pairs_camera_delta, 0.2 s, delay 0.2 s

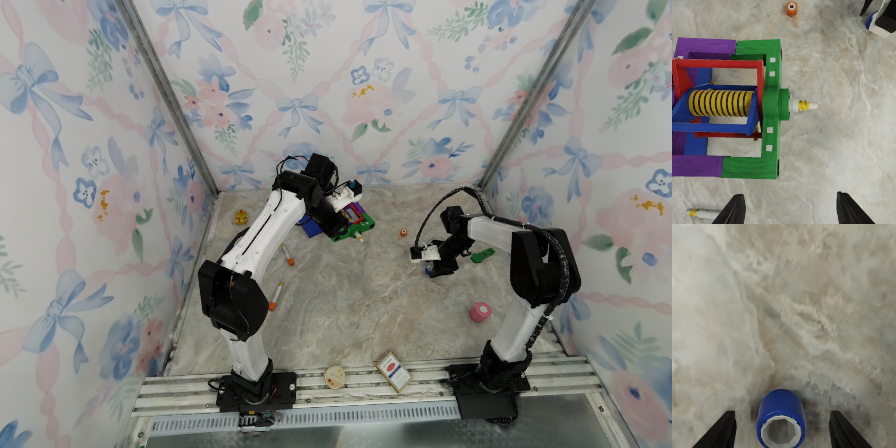R 322 147 944, -26 60 76, -4 -79 61, 55. L 5 0 778, 40 33 86, 56 65 -51, 53. Camera 859, 1 -62 -78

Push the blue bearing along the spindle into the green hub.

R: position x=+0 y=-2 z=-4 rotation rx=+0.3 ry=-0.1 rz=-0.2 grip=-55 | L: position x=+0 y=+0 z=+0 rotation rx=+0.1 ry=+0.0 rz=+0.1 grip=+1
